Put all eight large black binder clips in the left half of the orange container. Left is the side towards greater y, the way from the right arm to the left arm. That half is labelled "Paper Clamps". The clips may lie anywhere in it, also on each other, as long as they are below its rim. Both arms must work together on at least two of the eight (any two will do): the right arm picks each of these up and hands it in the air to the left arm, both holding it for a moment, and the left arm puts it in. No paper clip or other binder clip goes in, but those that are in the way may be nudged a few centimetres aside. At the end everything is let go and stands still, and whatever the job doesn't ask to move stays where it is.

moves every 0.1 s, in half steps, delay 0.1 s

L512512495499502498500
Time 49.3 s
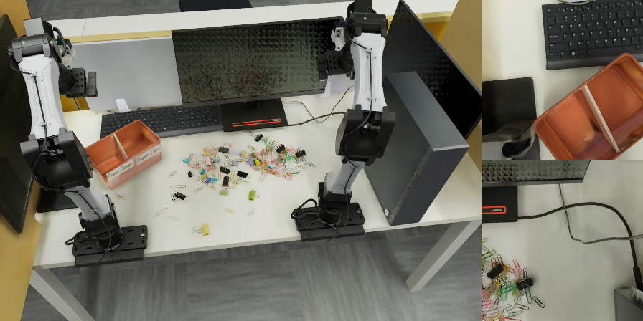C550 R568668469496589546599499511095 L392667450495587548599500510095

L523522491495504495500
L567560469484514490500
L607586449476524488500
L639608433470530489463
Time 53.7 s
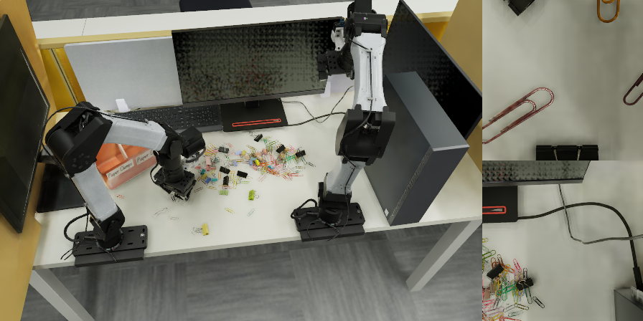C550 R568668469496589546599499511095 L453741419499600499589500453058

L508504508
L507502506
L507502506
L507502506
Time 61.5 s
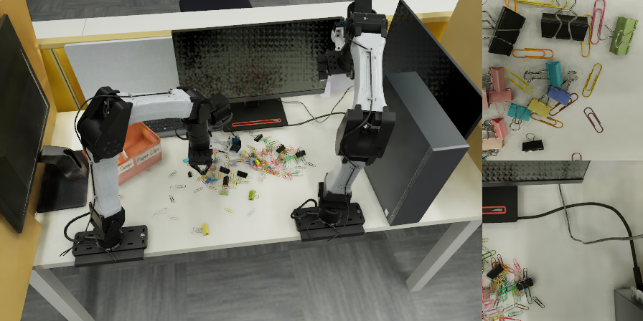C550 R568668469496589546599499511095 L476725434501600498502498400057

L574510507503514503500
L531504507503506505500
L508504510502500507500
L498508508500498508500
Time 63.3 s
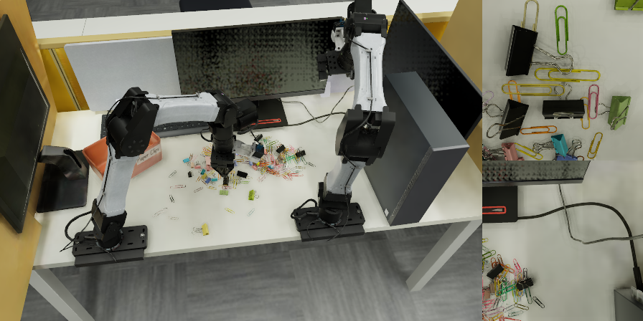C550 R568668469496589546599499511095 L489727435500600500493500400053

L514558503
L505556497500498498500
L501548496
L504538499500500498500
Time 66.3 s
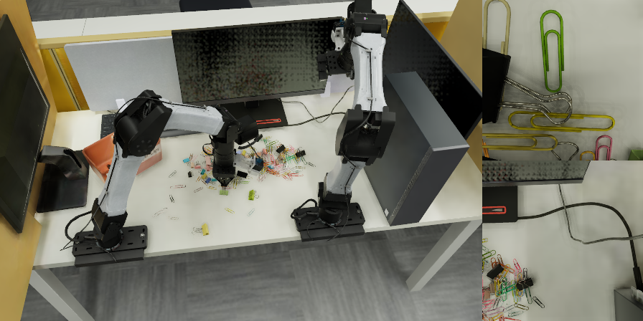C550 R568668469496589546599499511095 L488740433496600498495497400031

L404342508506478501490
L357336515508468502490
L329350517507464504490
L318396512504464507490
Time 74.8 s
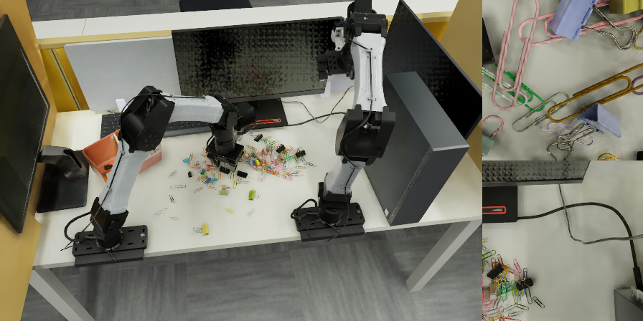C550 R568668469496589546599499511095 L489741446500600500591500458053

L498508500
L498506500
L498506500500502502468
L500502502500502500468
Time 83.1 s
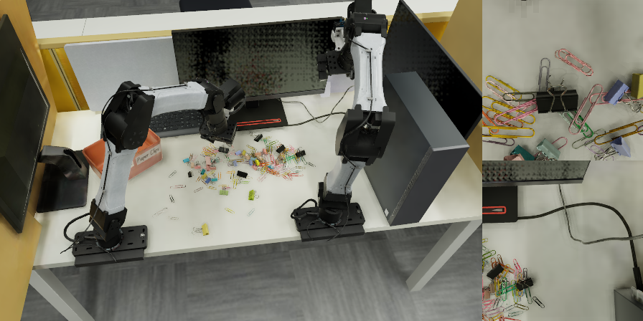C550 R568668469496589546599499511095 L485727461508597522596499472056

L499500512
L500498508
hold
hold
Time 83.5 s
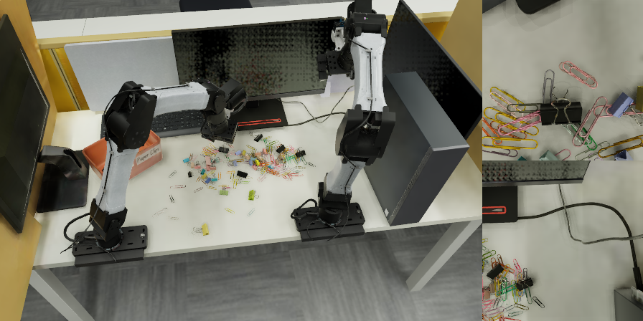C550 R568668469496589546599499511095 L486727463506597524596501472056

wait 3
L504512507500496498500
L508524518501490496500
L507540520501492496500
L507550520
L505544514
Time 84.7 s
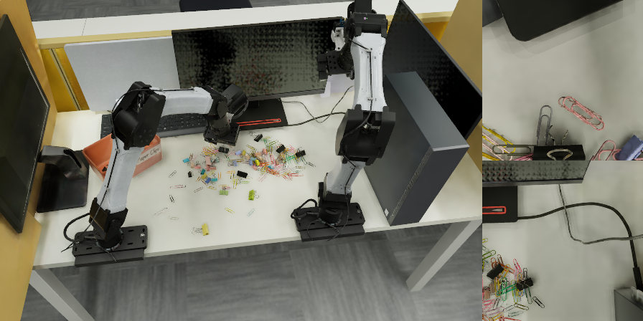C550 R568668469496589546599499511095 L487735468507596526597499476056

L495536497
L493532496
L492528492495500503500
L492520492495500505500
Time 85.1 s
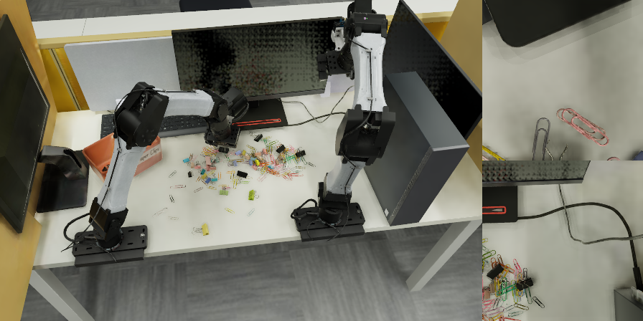C550 R568668469496589546599499511095 L487739468507596526597499476056

L492516490495502503500
L492512490
L494510492
L494510490
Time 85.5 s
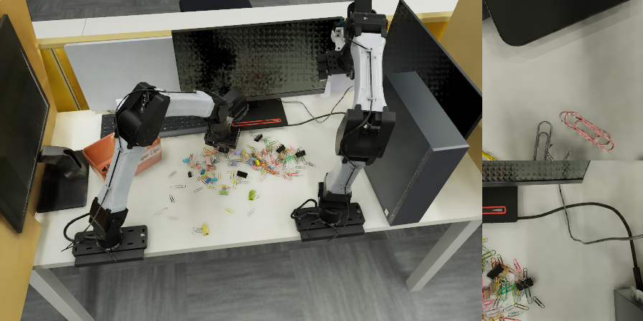C550 R568668469496589546599499511095 L487740468507597525597500477056

L494508490
L496508491498502501464
L497504495498502501464
L500500498500500500480
L499500498500500502489
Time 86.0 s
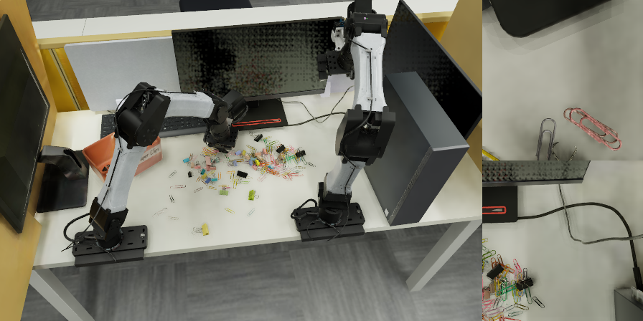C550 R568668469496589546599499511095 L486741468506597524597500477031

L499500498500500502490
L499500498500500502489
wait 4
L494490492497500503490
L487480485494502507490
L478444478491506510490
L469408474489510512490
L434372466486522515490
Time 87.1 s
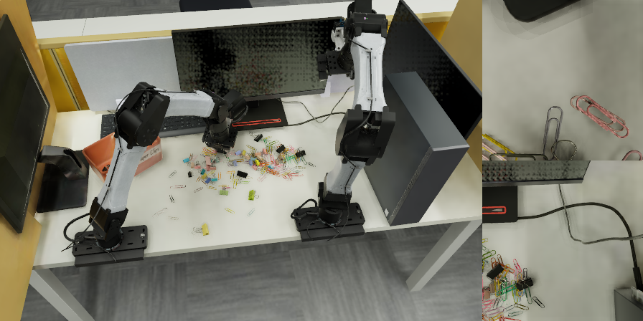C550 R568668469496589546599499511095 L484740466502598521597503475031

L405344459486532515490
L367336454484538515490
L350346448481542512490
L345388444477546509490
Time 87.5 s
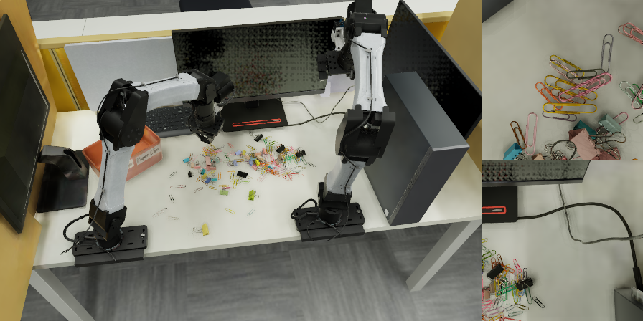C550 R568668469496589546599499511095 L470720462497599515593509463031

L346426439474550506490
L344464432470552503490
L344482428469554501490
L348486429471556493490
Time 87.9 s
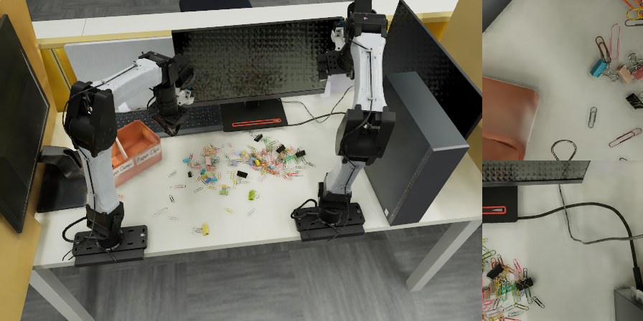C550 R568668469496589546599499511095 L444709456494600505584508446031

L352484432472558487490
L354488438477554482490
L357492445483552477490
L377526456491542479490
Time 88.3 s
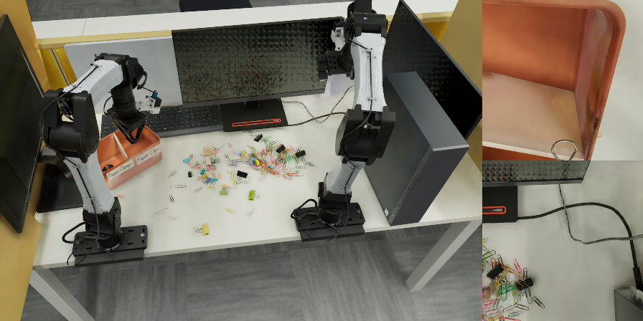C550 R568668469496589546599499511095 L416709448496600492573498432031

L396554469498534481490
L445582481504522484490
L479594501509512488490
L504590509511506490490
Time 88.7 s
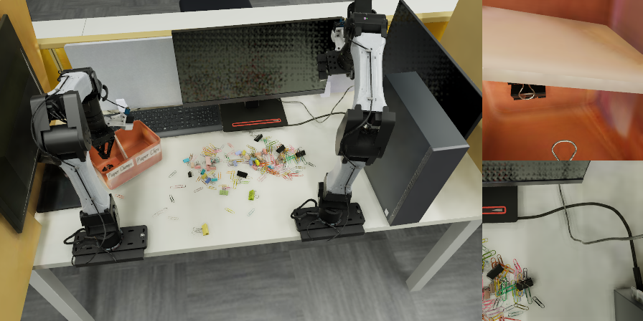C550 R568668469496589546599499511095 L398719440501599484566488426031

L514586510508502492490
L517566506506502493490
L518548504504500493490
L516526504504500493490
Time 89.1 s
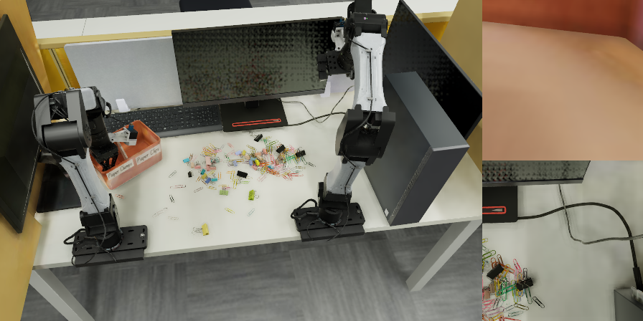C550 R568668469496589546599499511095 L398733438502599483564486425031

L514512501502500492490
L514504501502500492490
L515502499502500492490
L515502497500500492490
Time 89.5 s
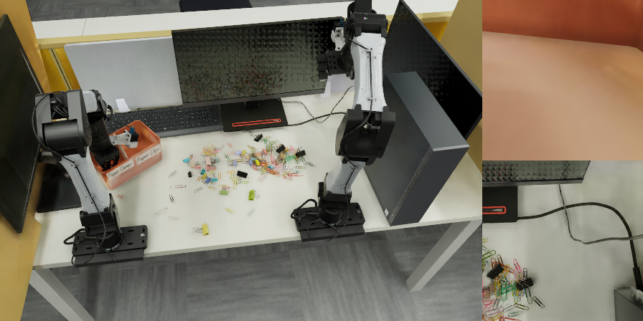C550 R568668469496589546599499511095 L398735439502599484564487425031

L515500497500500492490
L515500497500500492514
L513500497499500494507
L509500496
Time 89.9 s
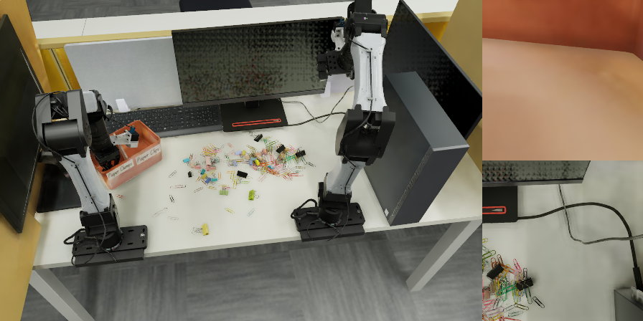C550 R568668469496589546599499511095 L399735439504599485564486425037

L505500497
hold
hold
hold
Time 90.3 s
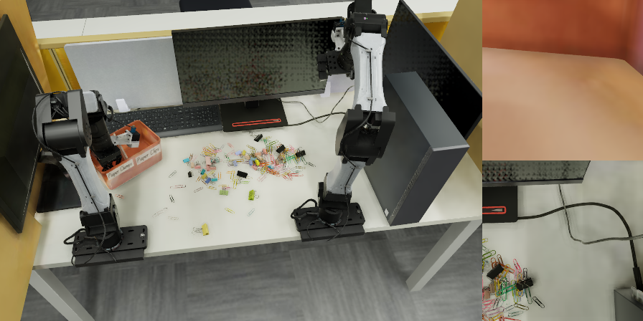C550 R568668469496589546599499511095 L400735439505599485564485425038

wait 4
R494516490490496498500 L501484486494500501500
R486530480481492495500 L504468476488500499500
R460566470457478490463 L505426479488494499500
R433602461434462484463 L504388491491490502500
R419628470428456481479 L534370514502478509500
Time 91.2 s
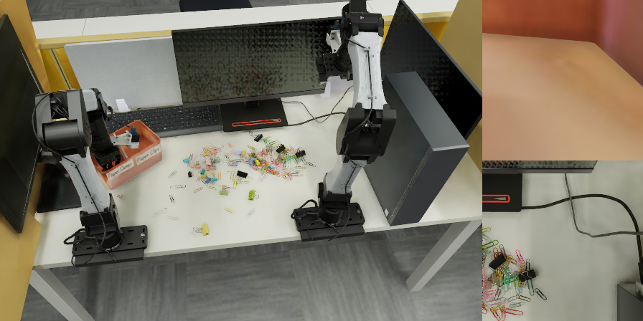C550 R564671468495592538598498518069 L401731436507597478564479426038

R421636477433456478500 L566370518507468514500
R447628489459468482500 L614408513509462514500
R467622500480480489500 L643440512511454515500
R488620507495490495500 L658470509511452513500
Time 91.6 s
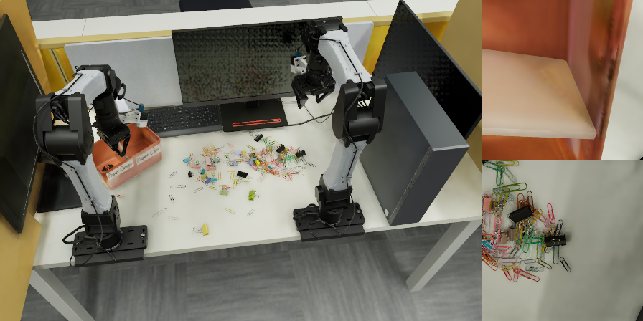C550 R551693466497600506592500540058 L413714440502599484570487429038

R494620515505496497500 L661482514516450512500
R497616514506496499500 L663492523519450509519
R498610508506496499500 L667504532519450505519
R499582504504496499500 L672532537520452501511
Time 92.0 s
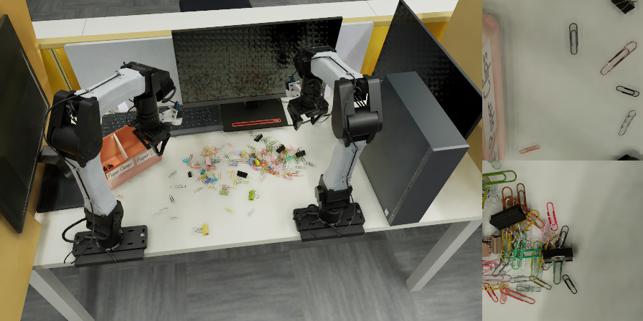C550 R550713464499600501591500541058 L441712439497599488578494437051

R500560498500496498500 L676554538523452497500
R501532496 L672566531521454499500
R502520490495496497500 L671566526519456498500
R503514488493496496500 L669544526517458496500
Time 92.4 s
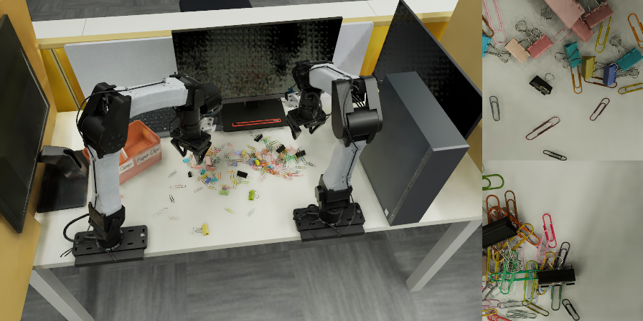C550 R550722464499600503591500541058 L467722438495599491585499448057

R503510488493496496500 L665522525517460496500
R503510488493496496500 L648502527516468494500
R503510488493496496500 L628494524514474493500
R503510488493498496500 L575494520511482496500
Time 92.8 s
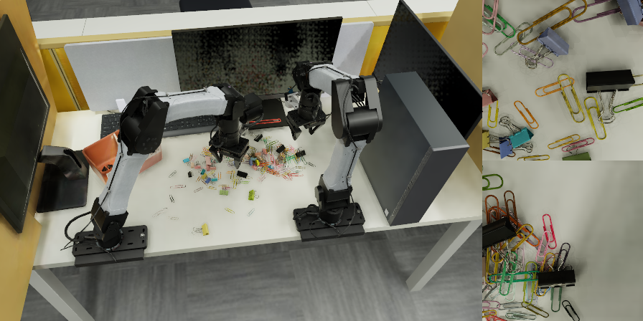C550 R550722464499600503591500541058 L494727440499600496591499458057

R503508488495498497500 L539498518508488500500
R503504488 L511498515506490501500
R500502490 L504498517506492501500
R502502492 L505498515506494499500
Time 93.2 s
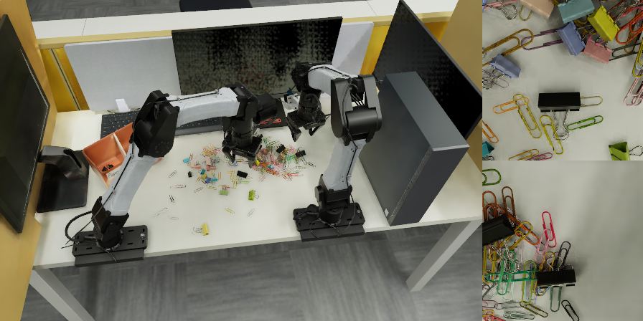C550 R551723464500600501591499542058 L502727440500600497592499462057

R501500494 L504498517506496499500
R501500496 L506500518506496499500
L506500518506496499500
L505500515506496499500
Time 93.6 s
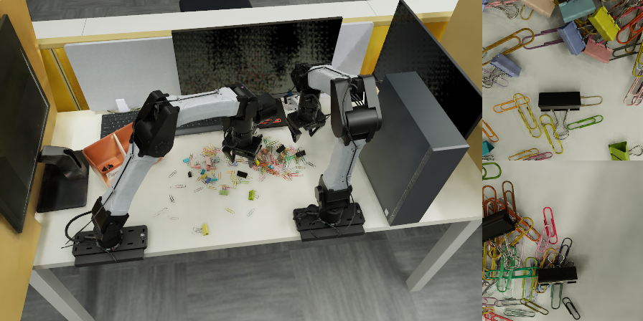C550 R551723463501600500591499542058 L502726440500600497593499462057

L501500513506496501500
L502500511
L502500509
L501500504
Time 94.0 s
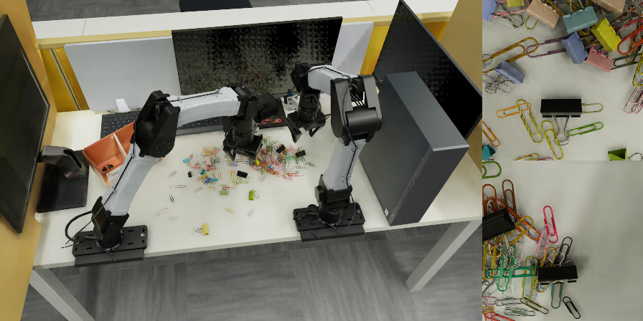C550 R551723463501600500591500542058 L502726441500600499593500464057

hold
hold
hold
R495514503504492501500 L507514506501502496500
R493528504508486502500 L512530511504502493500
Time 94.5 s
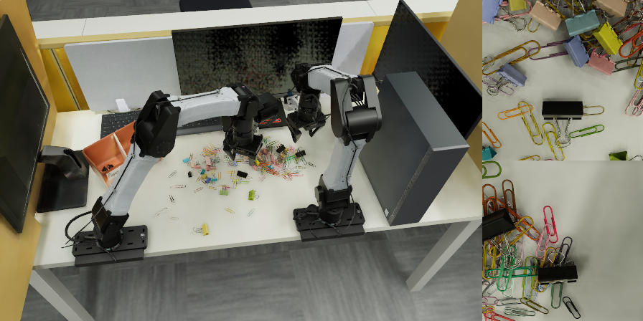C550 R551724463501600500590500543058 L502726442499600500593500464057

R492546506508488502500 L508548508
R493552513510492502500 L500562502500502498500
R494546517510496502500 L498554500498502500500
R496542518506498501500 L500544498
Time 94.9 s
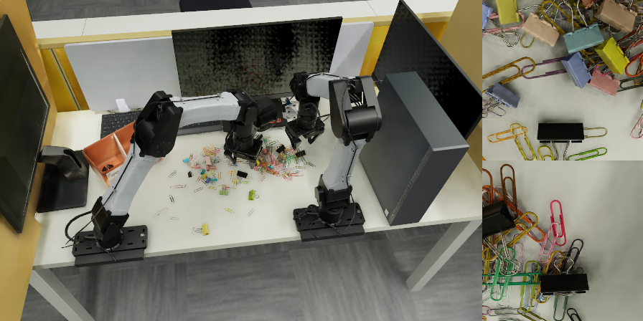C550 R551730460501600499589500546058 L503733443501600501593499464057

R496534518 L499536498
R496530516 L497532495498502501500
R497526514 L497532495
R497526512 L495532495
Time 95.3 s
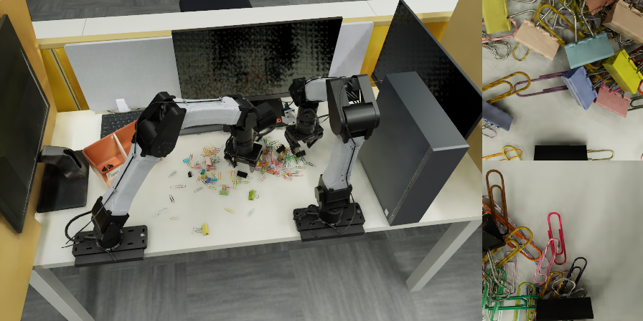C550 R550735461501600499589500546058 L503737443501600501594499465057

R498524510 L492528492
R498522508502498500500 L490524491497502503500
R498516508 L494518492
R498510508 L494514492
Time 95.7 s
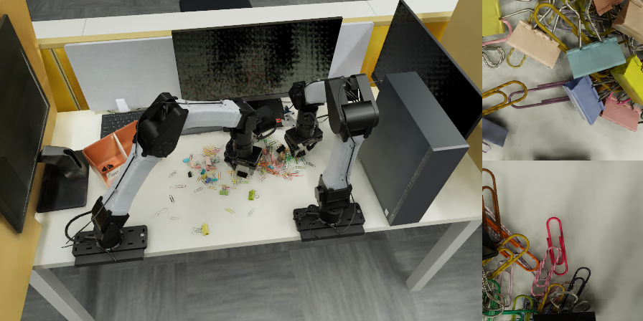C550 R550738460501600500589500546058 L503740443501600501594499465057

R498508508 L494512492
R499506506 L492512492
R499506506 L492512492
R499506506 L492512492
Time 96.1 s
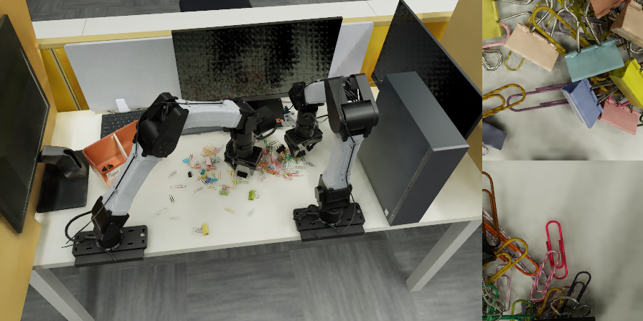C550 R550739461501600500589500546058 L503740443501600501594499465057

R499504506 L494510492
R499504504 L497506495
hold
hold
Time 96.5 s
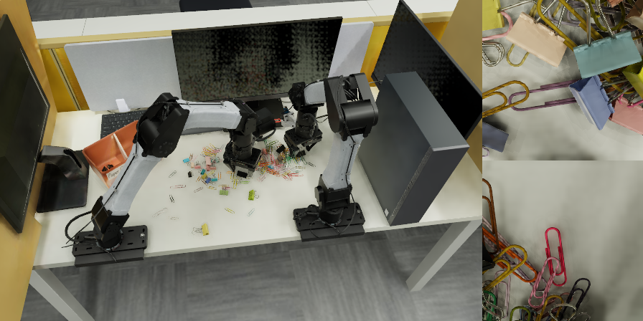C550 R550739461500600501588499547058 L502741442500600500594500465057

hold
hold
hold
R500500498498500500462 L500500498498500500463
R500500500498500500462 L500500498500500500464
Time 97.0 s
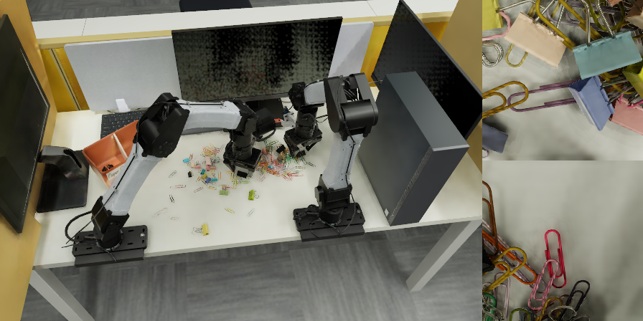C550 R550739461500600501588499547050 L502742442500600500593500464049

R500500500498500500479 L500500498500500500480
R500498500498500500490 L500500498500500500490
R500498500498500500490 L500498500500500500490
R500498500498500500490 L500498500500500500490
hold
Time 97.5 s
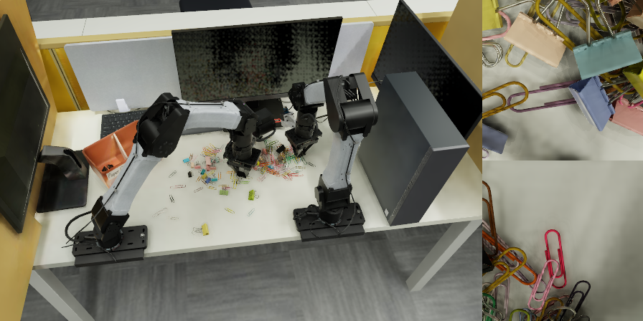C550 R550740461501600500588499547031 L502742442500600500593500464031

hold
hold
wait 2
R500488490496500499490 L493488494497500503490
R503476478492502500490 L486476490494500507490
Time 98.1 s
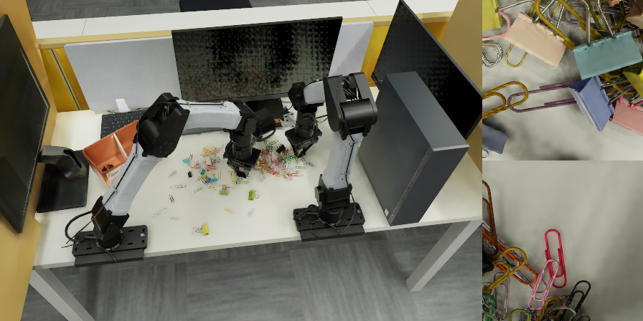C550 R550740461501600499588500547031 L502742442500600500593500464031

R493442476491512504490 L482438490495506505490
R482410479491522510490 L483400494496510501490
R438380485495552530490 L454370503500520490490
R397368484495578548490 L420346510504530482490
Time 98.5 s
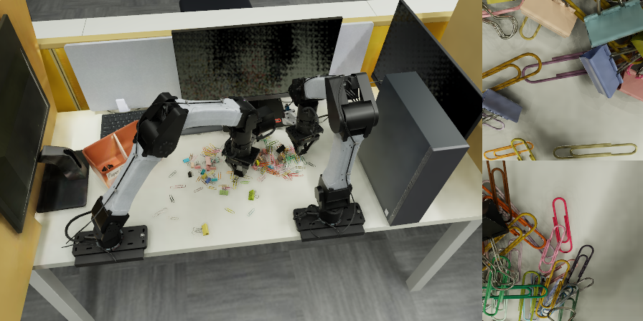C550 R550735459501600494589502545031 L500739441496600497592503462031

R361376469481598561490 L373338515510536476490
R344384463467606570490 L350346518514540475490
R337390461448606570490 L341392513518544477490
R336388463438602571490 L345432512519546482490
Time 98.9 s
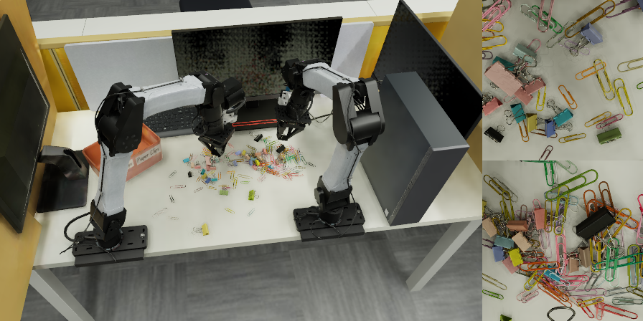C550 R531715457472596495596528504031 L479715444506600502586496449031

R336382465425594566490 L345468510522550487490
R340380466413586564490 L351480514526550488490
R341378470403572555490 L352480516529552489490
R343382471393560551490 L354476519533554489490
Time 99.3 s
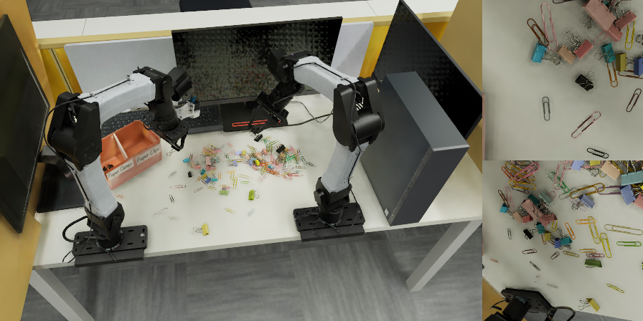C550 R507700451442580484575546452031 L450711444509599507577497436031

R354394475396544539490 L355476521539554493490
R368402475404532531490 L353480520539556499490
R405426485435518523490 L356482525542550506490
R438448493463508518490 L356480534545546511490
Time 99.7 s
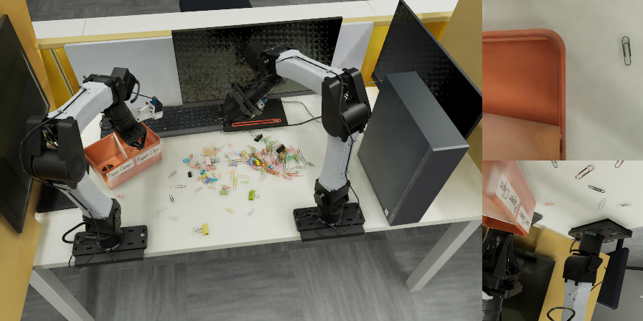C550 R486688448426558466556525421031 L421710445512598517566505425031

R467464498480504514490 L383504542541534510490
R481470502491502510490 L408526548538524511490
R485474501497502512490 L454558547530516505490
R487478501500500510490 L485578546524510502490
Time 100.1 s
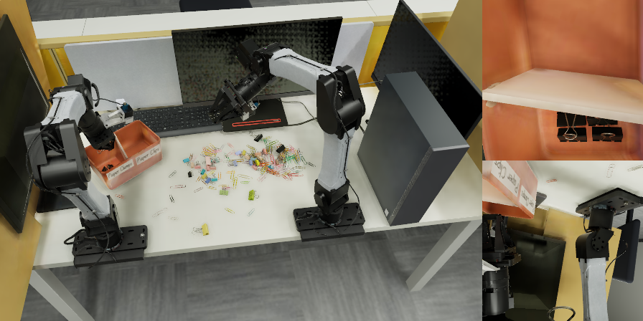C550 R481685447423552462553516417031 L401715448508596528559518421031

R489478502500500510490 L502580542519506498490
R490480500500498510490 L505574538517504498490
R492482500502498509490 L508550535515502497490
R494486501502500507490 L507534530513502497490
